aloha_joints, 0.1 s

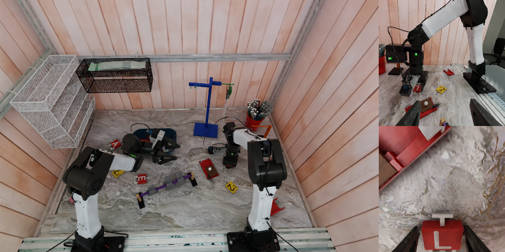R joints 6 115 76 -50 0 -69, 360 -268 16, 0 0 -100, 96 -26 0, 56. L joints -23 116 54 81 79 -27, 310 -5 211, -21 -97 6, -96 22 16, 62. Camera -114 -51 893, 64 -2 -77, -3 -100 0
[-0.403, 2.027, 0.945, 1.410, 1.377, -0.478, 0.67, 0.102, 2.012, 1.326, -0.879, -0.003, -1.203, 0.61]

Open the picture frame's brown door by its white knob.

[-0.403, 2.027, 0.945, 1.410, 1.377, -0.478, 0.68, 0.100, 1.999, 1.346, -0.907, -0.003, -1.206, 0.62]
